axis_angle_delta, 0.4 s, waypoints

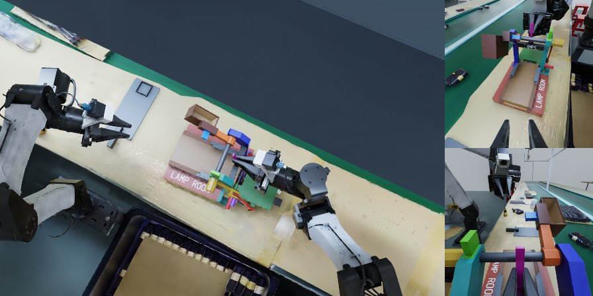R 272 39 189, -7 100 -4, 100 7 0, 7. L 209 309 214, 34 -85 -41, -93 -37 0, 23. Camera 64 -26 1053, 24 12 -96, 45 -89 0

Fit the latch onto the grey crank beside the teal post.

right position: 0.0 0.0 -0.6; rotation: -0.54 0.53 -0.65 0.3; gripper: 0.0
left position: 0.0 0.0 0.0; rotation: 0.46 0.00 -0.89 0.2; gripper: 2.3
